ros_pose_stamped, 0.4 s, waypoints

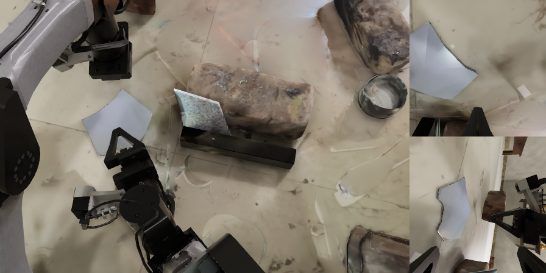R 296 129 71, 74 60 -29, 21 19 96, 91. L 442 187 77, 5 -2 -100, 95 30 4, 0. Camera 97 -65 755, 35 9 -93, 25 -97 0
right_pose: {position: {x: 0.2959, y: 0.1291, z: 0.0714}, orientation: {x: 0.340, y: 0.726, z: 0.537, w: 0.261}}
right_gripper: {position: 0.0914}
left_pose: {position: {x: 0.4417, y: 0.1875, z: 0.0771}, orientation: {x: 0.593, y: 0.805, z: 0.006, w: 0.025}}
left_gripper: {position: 0.0000}

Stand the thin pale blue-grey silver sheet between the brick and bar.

right_gripper: {position: 0.0920}
left_pose: {position: {x: 0.4376, y: 0.1931, z: 0.0559}, orientation: {x: 0.586, y: 0.810, z: -0.001, w: 0.000}}
